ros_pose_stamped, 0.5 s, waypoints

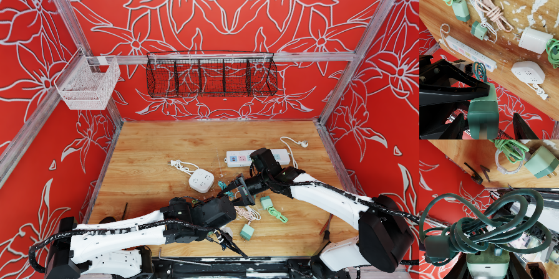R 187 18 194, -22 89 -41, -73 -43 -54, 41. L 173 39 208, 69 -33 -64, -9 84 -53, 55. Camera -134 63 880, 65 1 -76, -1 -100 -1
right_pose: {position: {x: 0.1868, y: 0.0176, z: 0.1944}, orientation: {x: -0.789, y: 0.288, z: 0.303, w: 0.451}}
right_gripper: {position: 0.0411}
left_pose: {position: {x: 0.1727, y: 0.0389, z: 0.2082}, orientation: {x: -0.144, y: 0.894, z: -0.241, w: 0.348}}
left_gripper: {position: 0.0554}

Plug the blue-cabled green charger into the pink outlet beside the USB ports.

right_pose: {position: {x: 0.1873, y: 0.0169, z: 0.1939}, orientation: {x: -0.788, y: 0.291, z: 0.301, w: 0.451}}
right_gripper: {position: 0.0000}
left_pose: {position: {x: 0.1725, y: 0.0342, z: 0.2084}, orientation: {x: -0.139, y: 0.895, z: -0.244, w: 0.347}}
left_gripper: {position: 0.0564}
